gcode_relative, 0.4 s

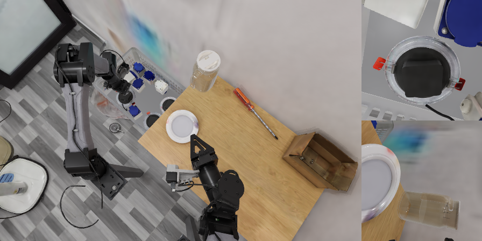R 274 31 124, 45 85 -28, 14 24 96, 40. L 305 531 -268, 7 4 -100, 29 -96 -2, 78. Camera 174 -1 715, 20 17 -96, 65 -76 0

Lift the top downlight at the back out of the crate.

T1 G91 G1 X0.5 Y0.3 Z-0.3 A0.0 B0.0 C0.0 S40.8
T2 G91 G1 X0.8 Y1.8 Z-15.6 A0.0 B0.0 C0.0 S77.5
